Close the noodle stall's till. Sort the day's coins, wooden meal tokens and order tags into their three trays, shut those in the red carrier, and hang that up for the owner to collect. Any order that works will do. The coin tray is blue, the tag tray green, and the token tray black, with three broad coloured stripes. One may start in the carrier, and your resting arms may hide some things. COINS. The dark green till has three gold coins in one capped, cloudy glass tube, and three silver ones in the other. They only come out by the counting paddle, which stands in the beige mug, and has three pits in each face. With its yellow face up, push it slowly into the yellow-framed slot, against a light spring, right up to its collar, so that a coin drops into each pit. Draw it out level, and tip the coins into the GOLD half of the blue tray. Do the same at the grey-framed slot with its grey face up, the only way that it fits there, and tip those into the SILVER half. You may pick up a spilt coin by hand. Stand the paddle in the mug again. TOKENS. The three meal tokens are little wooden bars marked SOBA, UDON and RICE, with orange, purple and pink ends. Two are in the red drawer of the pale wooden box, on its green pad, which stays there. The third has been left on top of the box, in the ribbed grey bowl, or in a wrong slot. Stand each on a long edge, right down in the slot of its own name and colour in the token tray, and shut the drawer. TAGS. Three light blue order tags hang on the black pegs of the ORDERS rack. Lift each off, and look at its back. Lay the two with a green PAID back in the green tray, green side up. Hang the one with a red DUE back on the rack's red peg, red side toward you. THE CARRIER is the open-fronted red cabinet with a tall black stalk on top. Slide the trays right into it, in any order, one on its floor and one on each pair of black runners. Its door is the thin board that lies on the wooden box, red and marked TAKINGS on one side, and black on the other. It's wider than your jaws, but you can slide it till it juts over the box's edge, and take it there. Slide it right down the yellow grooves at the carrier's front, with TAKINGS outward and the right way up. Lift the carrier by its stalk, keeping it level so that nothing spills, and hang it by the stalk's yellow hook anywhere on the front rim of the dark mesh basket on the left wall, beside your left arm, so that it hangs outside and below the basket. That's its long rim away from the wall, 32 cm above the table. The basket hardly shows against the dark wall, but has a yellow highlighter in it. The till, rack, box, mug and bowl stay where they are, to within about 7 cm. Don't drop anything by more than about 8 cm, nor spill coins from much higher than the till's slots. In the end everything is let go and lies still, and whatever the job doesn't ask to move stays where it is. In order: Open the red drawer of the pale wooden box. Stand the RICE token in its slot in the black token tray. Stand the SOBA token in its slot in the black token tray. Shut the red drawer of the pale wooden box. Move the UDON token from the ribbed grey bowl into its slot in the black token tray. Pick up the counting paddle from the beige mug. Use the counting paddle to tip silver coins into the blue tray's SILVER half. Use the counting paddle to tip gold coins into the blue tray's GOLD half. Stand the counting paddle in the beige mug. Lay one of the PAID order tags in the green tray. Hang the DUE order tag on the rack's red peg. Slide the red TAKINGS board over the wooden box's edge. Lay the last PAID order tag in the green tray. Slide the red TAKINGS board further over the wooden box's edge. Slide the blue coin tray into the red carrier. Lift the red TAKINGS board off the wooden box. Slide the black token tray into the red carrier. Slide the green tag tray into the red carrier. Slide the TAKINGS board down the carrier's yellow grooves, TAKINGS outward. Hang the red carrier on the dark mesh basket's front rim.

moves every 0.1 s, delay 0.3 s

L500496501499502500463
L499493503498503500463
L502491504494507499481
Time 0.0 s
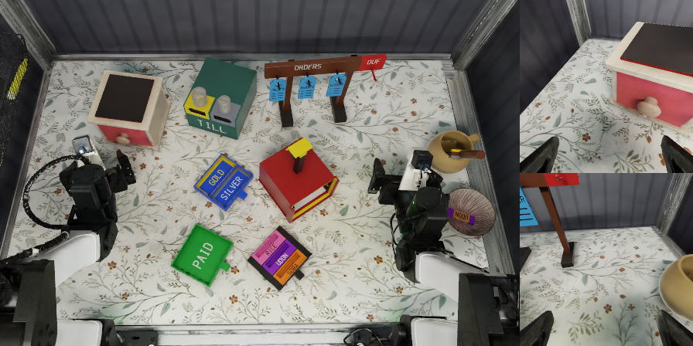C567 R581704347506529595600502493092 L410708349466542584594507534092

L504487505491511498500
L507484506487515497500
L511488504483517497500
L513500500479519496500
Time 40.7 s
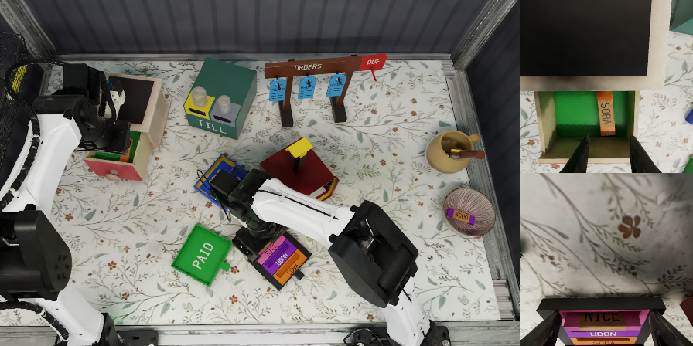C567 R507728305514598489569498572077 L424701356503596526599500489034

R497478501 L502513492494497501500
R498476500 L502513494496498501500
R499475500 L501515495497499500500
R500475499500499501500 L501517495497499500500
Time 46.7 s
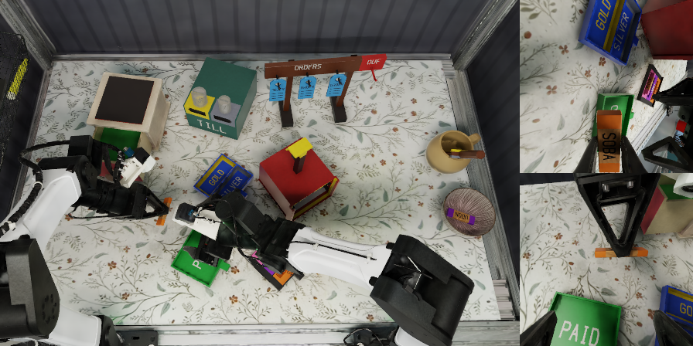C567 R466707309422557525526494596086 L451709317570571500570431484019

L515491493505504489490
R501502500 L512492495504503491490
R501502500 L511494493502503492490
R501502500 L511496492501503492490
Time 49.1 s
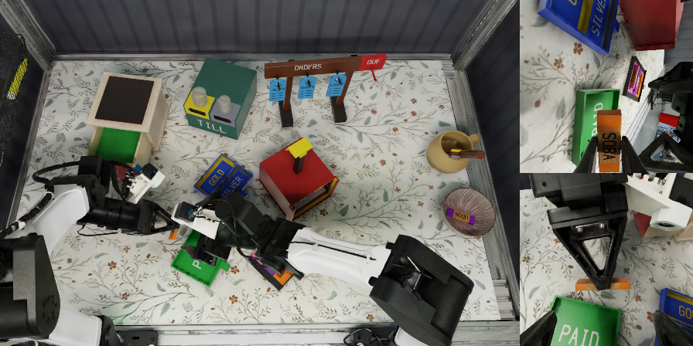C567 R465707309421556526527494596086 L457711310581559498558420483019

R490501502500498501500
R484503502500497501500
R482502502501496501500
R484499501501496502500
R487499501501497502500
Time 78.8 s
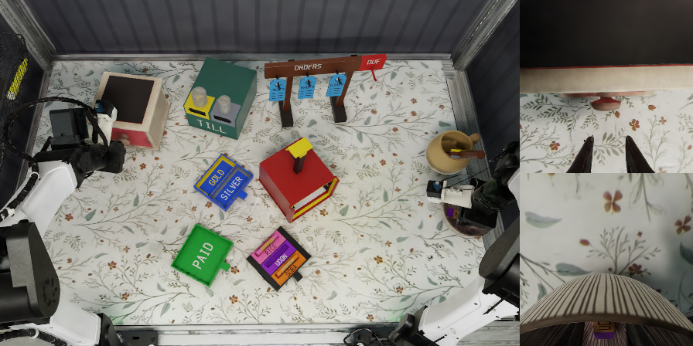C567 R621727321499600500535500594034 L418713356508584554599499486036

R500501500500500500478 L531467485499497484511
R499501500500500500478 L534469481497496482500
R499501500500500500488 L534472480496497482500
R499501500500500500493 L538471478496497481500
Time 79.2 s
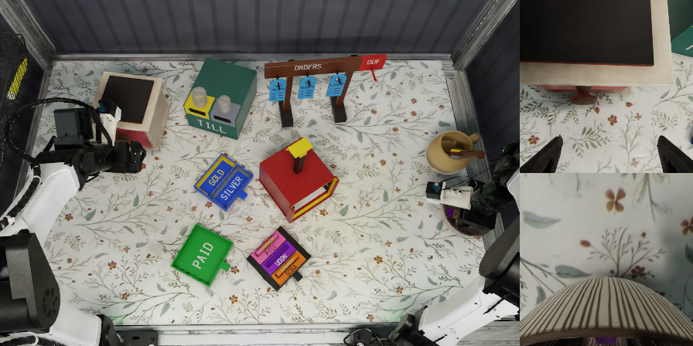C567 R621728321499600500535500594029 L425709354516584553599489489085

R499501500500500500493 L540471476495496479500
R499501500499500500493 L536476478495497482500
R500492500 L538476478495497480500
R500483500500500500490 L539476479495496479500
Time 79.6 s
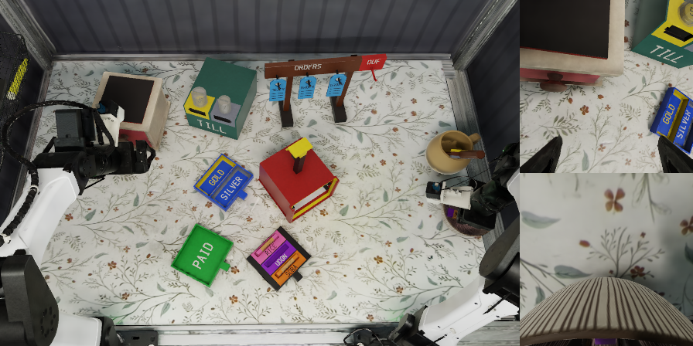C567 R621728321499600500535500594019 L434703349527582551596473493085

R500481500 L535478482496496481500
R500475501 L538476483497497480500
R501471502 L540475484497496478500
R501471503 L534477487498497482500
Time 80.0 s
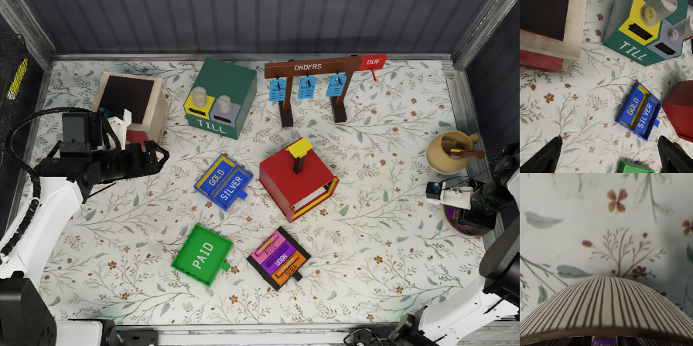C567 R621727321498600499535501594019 L444697344540578548590456498085

R500466503503500499490 L537474487498497480500
R499462502503501499490 L539472487498496479500
R498464502503501499490 L534475488498497481500
R491460504504502501490 L536473488498497480500
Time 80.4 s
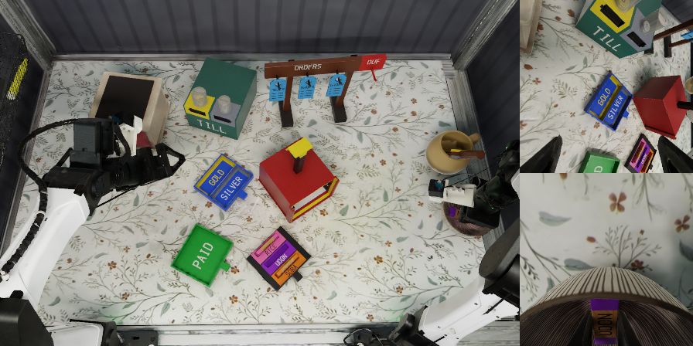C567 R621724321498600498535503594019 L454694339551573546581441504085

R484456505505502503490 L537471488498496478500
R484460504505503504490 L533474489499497481500
R473464502506504507490 L533473489499497481500
R462470498506506511490 L531471492500496481500
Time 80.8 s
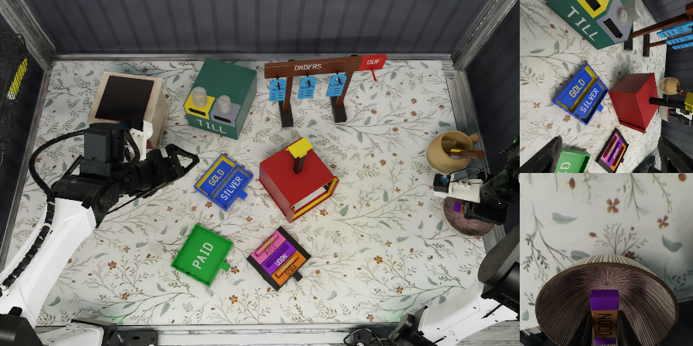C567 R621717321497600500535501594019 L464690335561566544569428511085

R455473497507507513490 L533472490500496481500
R451472498508508515490 L534471490500496480500
R451471499509509516490 L533469492500495480500
R452470502510509516490 L531469493500494480500
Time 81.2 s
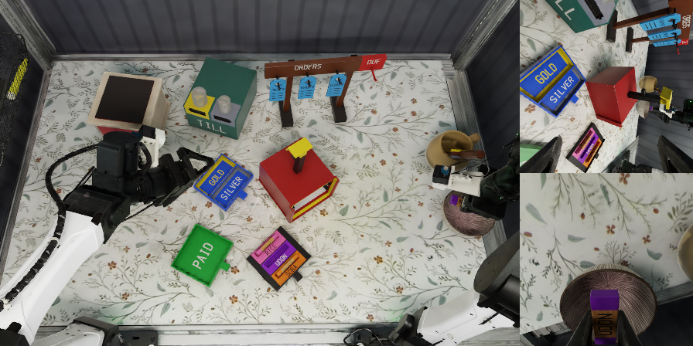C567 R614709323490599505537499593019 L473687331570557544556419517085

R452470503511510516490 L531468493500494480500
R451469505512509517490 L531467493501493479500
R453469506512509516490 L530466494501493479500
R453469507512509517490 L530469495500493479500
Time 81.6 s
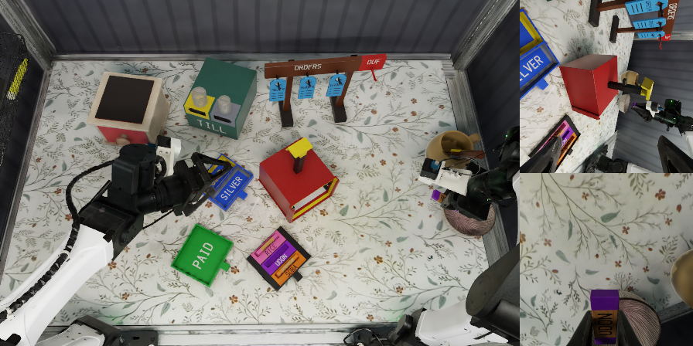C567 R601703323477596514543497590019 L483684327577547543542412523085

R453469507511509517490 L530470496500493479500
R453469506511509518490 L531473496499493479500
R467475505509508513490 L521478499499494484500
R467474505509508513490 L520477499499494484500
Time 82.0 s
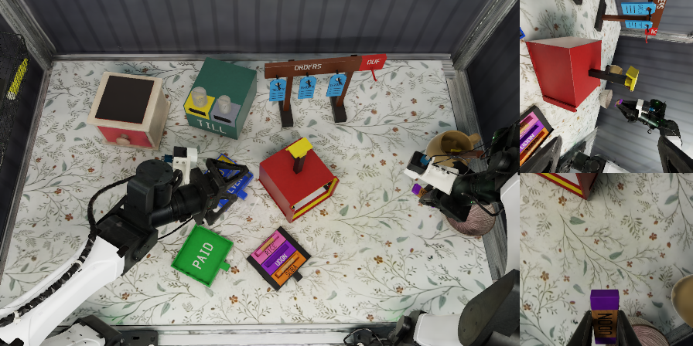C567 R587697323465590525549496587019 L494680323582536544526407528085

R464473505509508514490 L522474498500493483500
R456470505511507516490 L528473493500494480500
R467473505509506513490 L520478495500495484500
R468472507510508513490 L519473499500494483500
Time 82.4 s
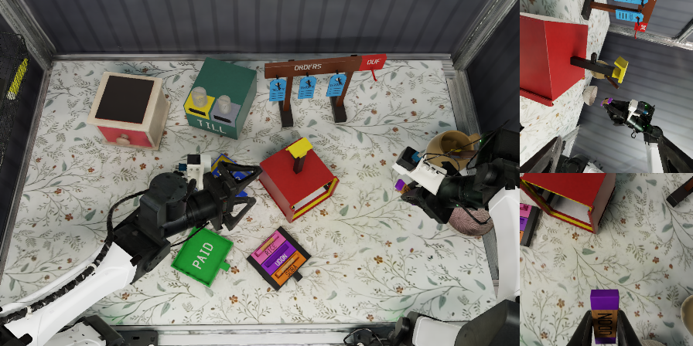C567 R576692323456584532555497583019 L501677321585526546512406532085

R466471508510510514490 L521465501501493482500
R463472506511510514490 L525463499502494481500
R460466508513510515490 L522467502503496485500
R461464512514511517490 L516467510504495488500
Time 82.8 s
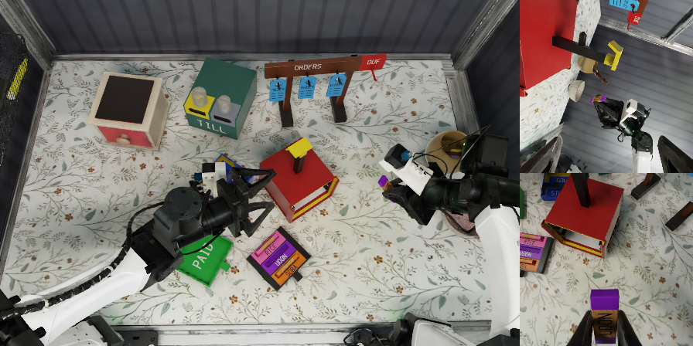C567 R565688323449577539560499580019 L509675318586518548499407536085

R461464513513512517490 L513469513505496490500
R462462514513512518490 L511473510505497492500
R463459515514513518490 L509477507504498494500
R464458516515513518490 L508479506504499495500
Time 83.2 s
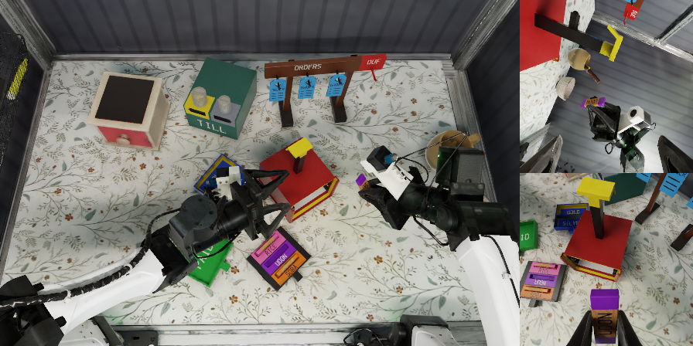C567 R552683322443567547564501577019 L515674318586512550491408537085

R467457516515514518490 L507478504504499495500
R472457516515514518490 L506478503504499495500
R478458516514513516490 L504479502504499495500
R483460515513512515490 L504478502504499495500
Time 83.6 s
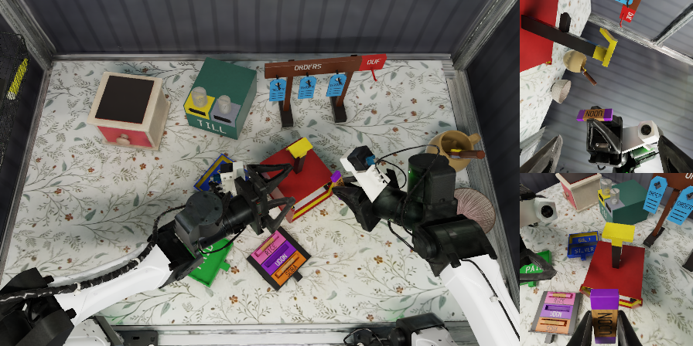C567 R538679322437556554568506573019 L517673320585511551490408537085

R489462514513510513490 L504478501504499495500
R491469512511508510490 L504478501504499495500
R492473510509507508490 L503481501504500496500
R491476508508505507490 L502487500503500497500
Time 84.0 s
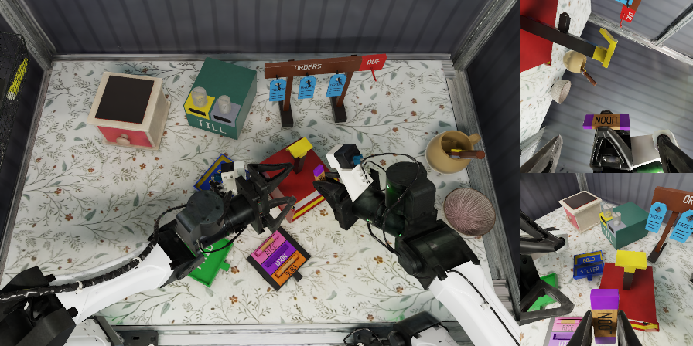C567 R529675324436546561572509569019 L517673321585510551489408537085

R492479508508504507490 L500493500
R494481508507504506490 L500497499
R499480509508504505490 L500498499
R503479511509505504490
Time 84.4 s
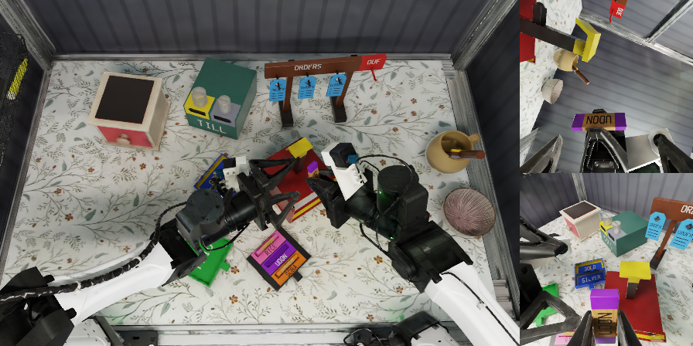C567 R526673324436543564573510567019 L518669321585506552486407534085

R504478510509505504490
R503479509508504504490
R502479508508503504490
R502479507508503504490
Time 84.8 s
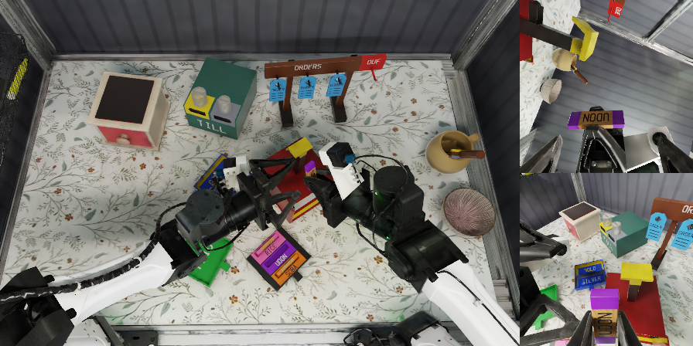C567 R525674325436542564574510567019 L518668321585505552486407533085

R502479507508503504490
R502479507508503504490
R502480506507503504490
R501484504506502503490
R501487502504502502490
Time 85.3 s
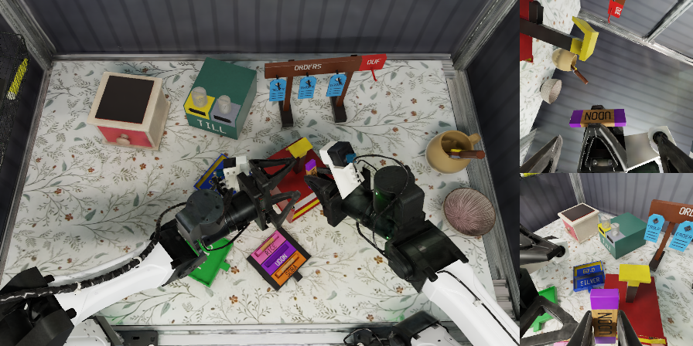C567 R526673326437541566575509566019 L518668321585505552486407533085

R500492501
R500496500
R499498500
R499498500
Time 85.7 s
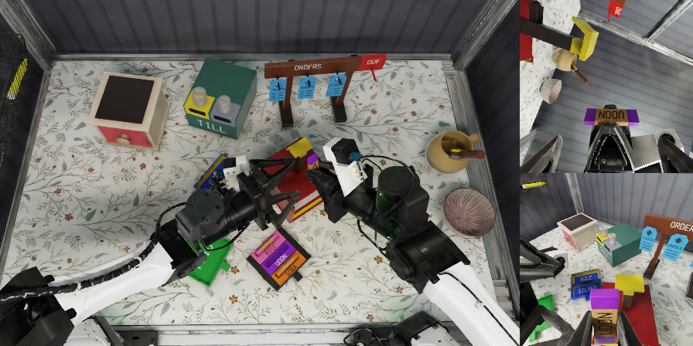C567 R526669327437536569575507565019 L518668321585505552486407533085

R499498499
R499498500
hold
hold
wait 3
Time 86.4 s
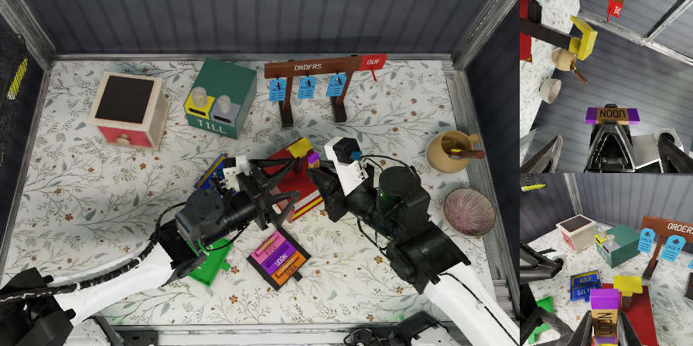C567 R526669327438535570576508564019 L518668321585505552485407533085

R500502499
R500502499
R500502499 L501498504502501500500
L502497508504502500500
L506494512505503499500
L511494513505504499500
L510499512503503499500
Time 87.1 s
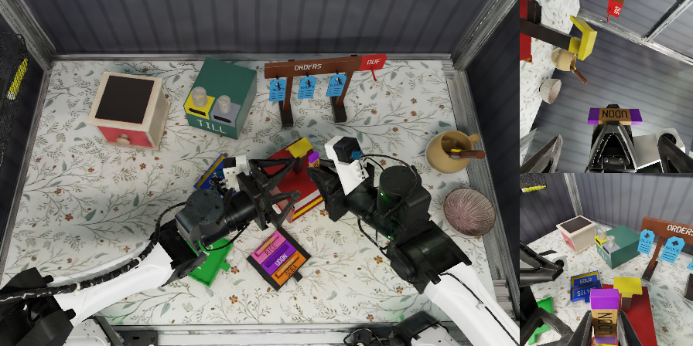C567 R526668327437535570576507564019 L518668321586505552485407533085

L510503508
L509505506
L510505506
L510506505
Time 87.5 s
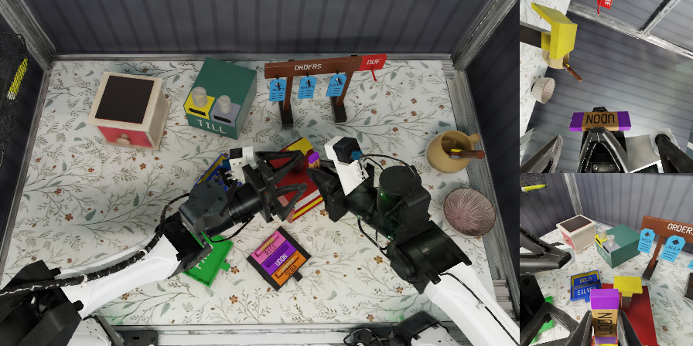C567 R526668327438535570576508564019 L521665323587501549485406529085

L510506506499500500500
L511506506
L510506507
L507507506
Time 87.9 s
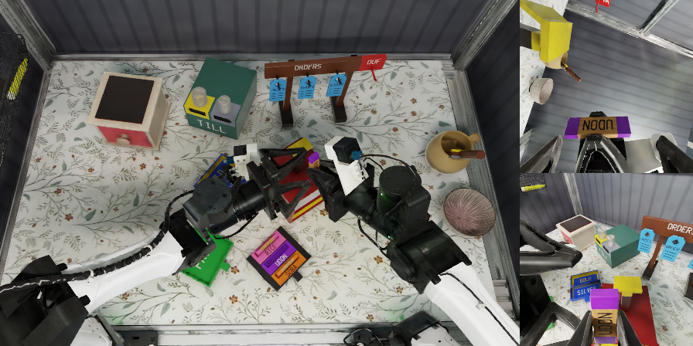C567 R526668327438535570576508564019 L523664324587500549484405529085

L504507505
L503508504
L503507504
L503507503
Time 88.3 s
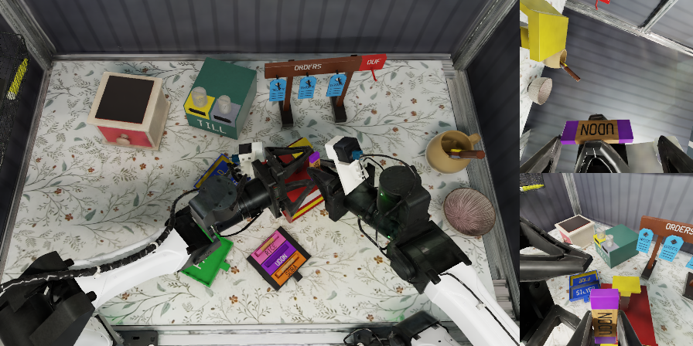C567 R527668328438536570577507564019 L525664325588500548484405529085

L501503502
hold
hold
hold
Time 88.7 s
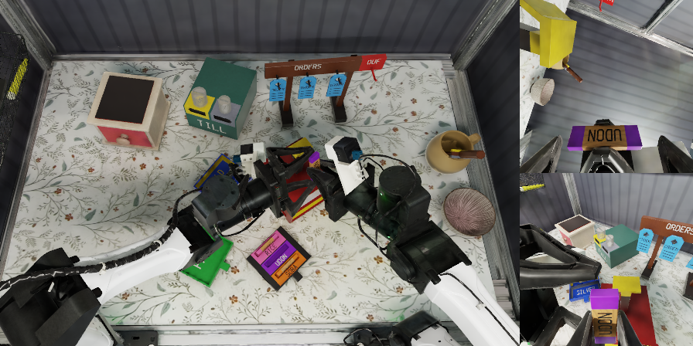C567 R527668327438536570577507564019 L526666326588501548485406529085

hold
hold
hold
L500501500499500500467
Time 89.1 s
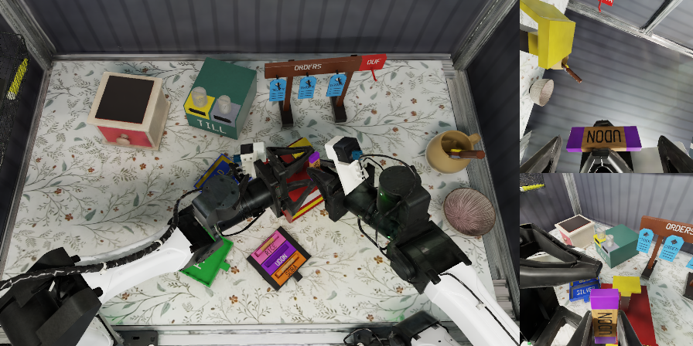C567 R527668327438536570577507564019 L526666326588501548485406529086

L500501500499500500467
L500500500499500500482
R500503500 L499499500500500499491
R500503500 L499499500500500499491
R500503500 L500499500500500500491
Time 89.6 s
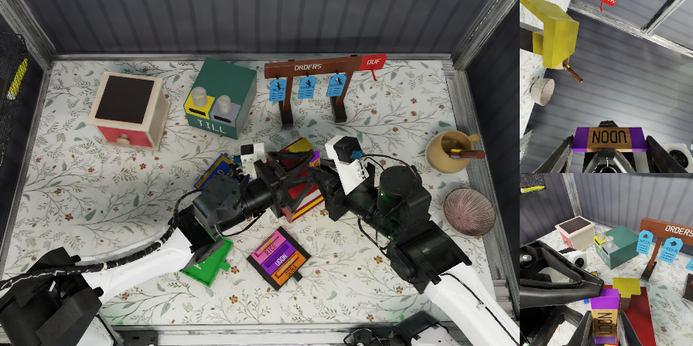C567 R526668328438535570577507564019 L526666326588501548485406530063

R500503500
R500503500
R500502500
R500503500
R500503500499499500516
R500502500499499500516
R500502499499499500512
R500502501
R501501502
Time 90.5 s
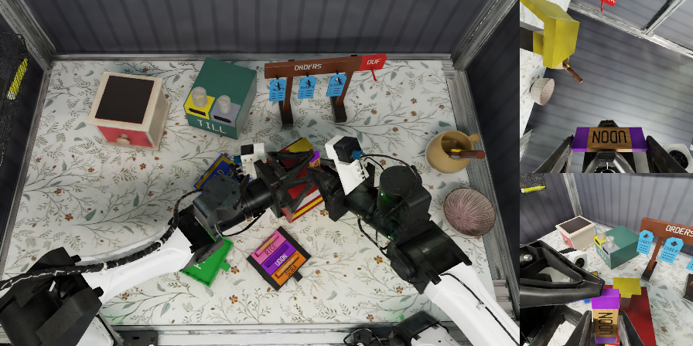C567 R526668327437535570576507565027 L526666326588501548485406530063

R501501502
R501500501
R502500501
R508498496
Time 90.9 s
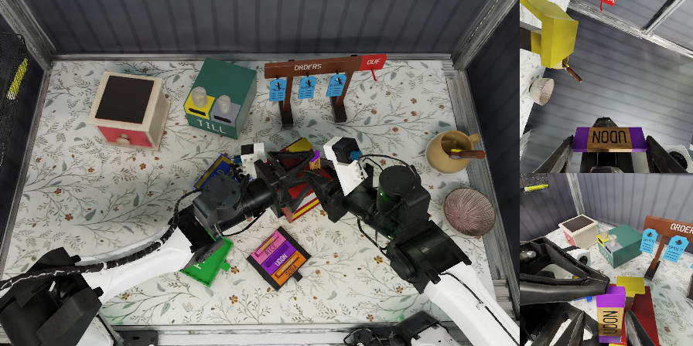C567 R526668327436536569575508565033 L526666326588501548484406530063

R514497491501500498500
R524490485501500495500
R529485481500499492500
R529496490496499485500 L498499497499501502490
R526506499492499479500 L496498494499501504490
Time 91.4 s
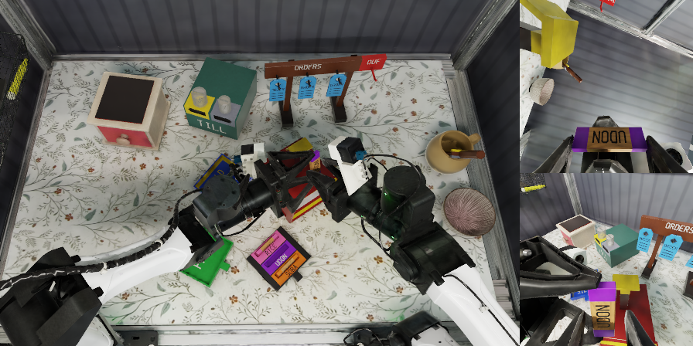C567 R529667326438536570576508564033 L526666326588501548484406530063

R525519504489499474500 L494505491495502509490
R527526504487498472500 L493510488492502514490
R531525503488499470500 L493520485489503519490
R532520503489499470500 L492529483487504523490
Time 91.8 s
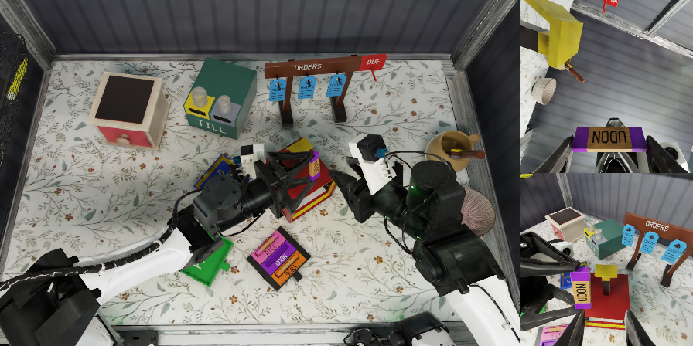C567 R537663325443542571579501562033 L526667326588503548486406531063

R532518503490499470500 L491538481485504526490
R534518503489499470500 L490543481483503528490
R535518503489499470500 L490547480482503529490
R536517503489499470500 L489550481482503529490
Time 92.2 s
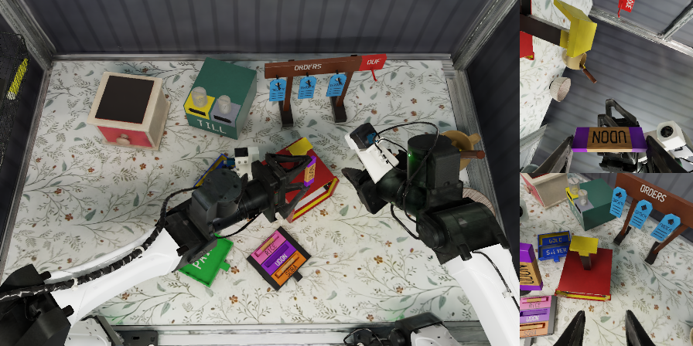C567 R545670329457564564577489563033 L524667323587516547497408538063

R535516502489499470500 L486551480482503529490
R536516502489499470500 L485553479482503530490
R536514503489499470500 L484554478481504532490
R537513504489500470500 L483554476480504532490
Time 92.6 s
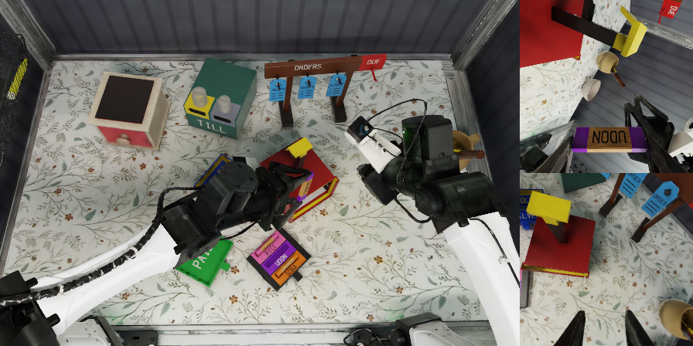C567 R554675332479580555572474565033 L522675319580545539521417552063

R537512504490500470500 L481551476480504532490
R536511503490499470500 L479551474480504532490
R537511503489499470500 L477550473480504532490
R537509504489500470500 L476549472480504532490
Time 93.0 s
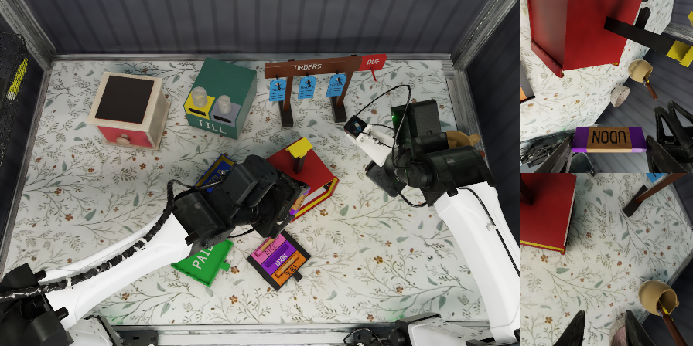C567 R563680335501589547563463569033 L521684315568568529541433562063

R537508505489500470500 L474550472480504532490
R537508505489500470500 L474550471481504532490
R537507505489500470500 L472552471481504532490
R538506505488500469500 L472553471481504532490
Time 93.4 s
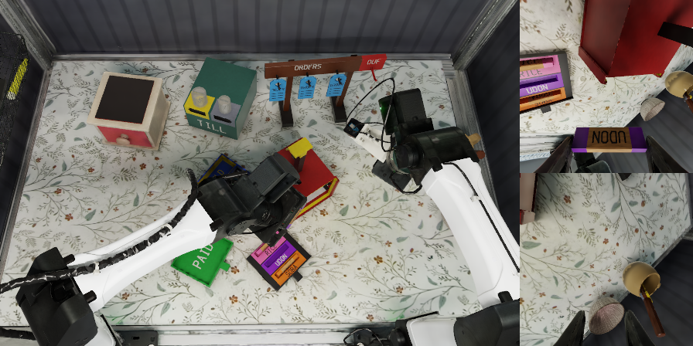C567 R572684338524589538552455572033 L519694310550585515557455569063

R538505506489500469500 L472553472482503530490
R538503507489500469500 L472551473483503529490
R537502508490500469500 L475547477486502522490
R537501510490500469500 L479542482490501516490
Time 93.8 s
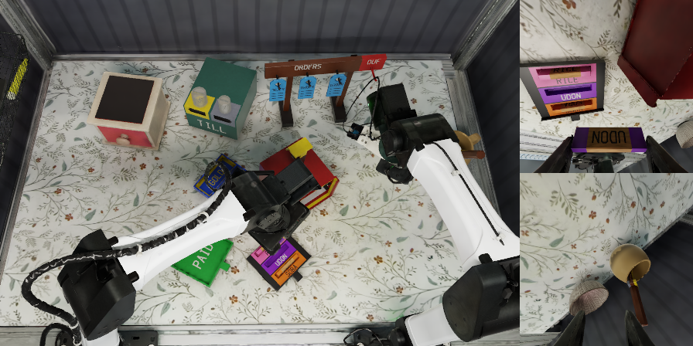C567 R581689341547583529540451577033 L517706306529596500567480572063

R536502509490500469500 L482532486493501510490
R536502508489500469500 L485528487494500508490
R527498505492500476500 L486524488494500507490
R524498502492499478500 L486520489494500507490
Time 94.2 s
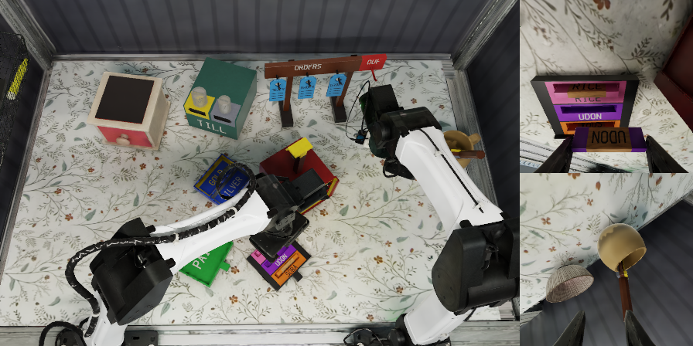C567 R591693344567571521527450582033 L515717303515598491570496572063

R522498501492499479500 L485519488494500508490
R521501500490499480500 L484518487494500508490
R519505498489500482500 L483518486494500509490
R516504497490499483500 L483518486493501509490
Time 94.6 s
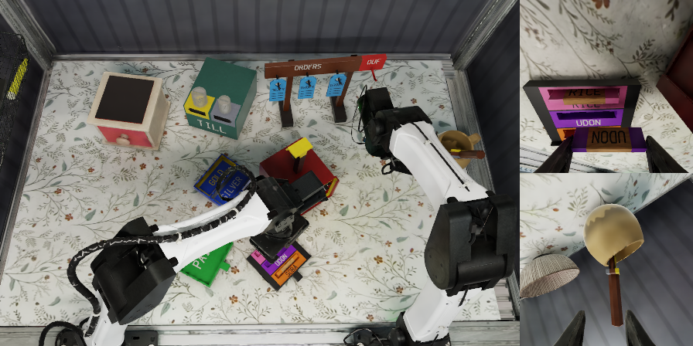C567 R598695347580558518518449584033 L516719303516598492570494572063

R514500497491499483500 L484515488494500508490
R514499498492499483500 L488510490495500506490
R514500499491499483500 L492503493497500504490
R512500498492499486500 L496500496
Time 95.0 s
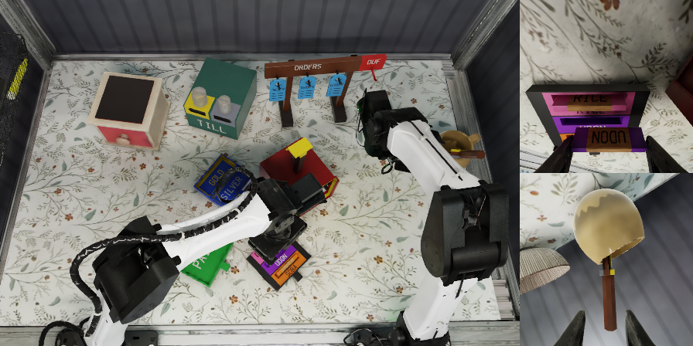C567 R602696348586549515513451586033 L515721302514599491570497572063

R509498498493499487500 L499499498
R507497499493499487500
R506498498493499489500
R505499497493499490500
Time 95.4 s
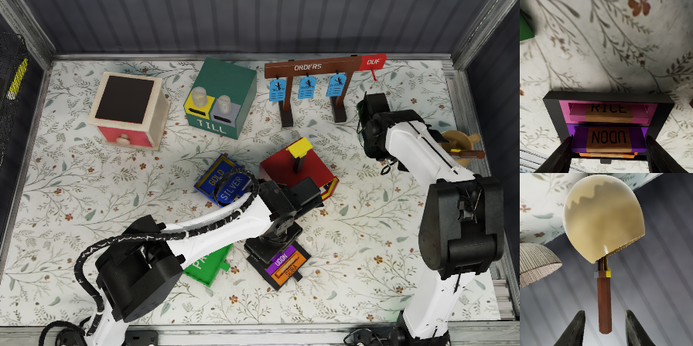C567 R605697349590540514508452587033 L511723300508599487570504572063

R504497496494499492500 L501499501
R504497496494499493500 L501499501
R504498495494499493500 L502499501
R503498495493499494500 L501499501
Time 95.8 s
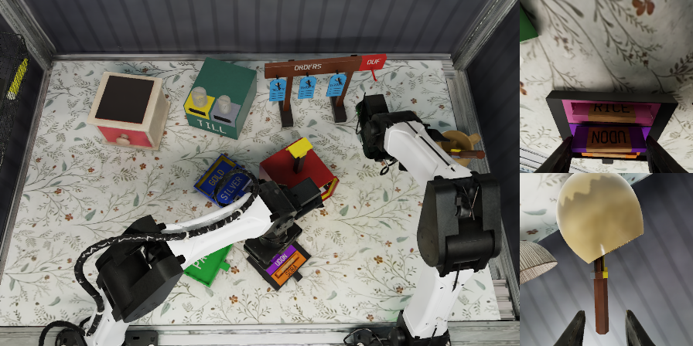C567 R605697350592536514505452588033 L511723299508599486570504571063

R503499495494500495500
R502500496495500496500 L501499501
R501500497496500498500 L501499501
hold
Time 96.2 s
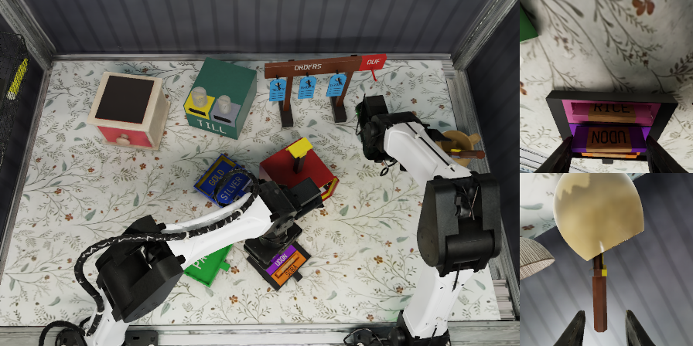C567 R606696350593534514503453588033 L511723299508599486570504571063

hold
hold
hold
hold
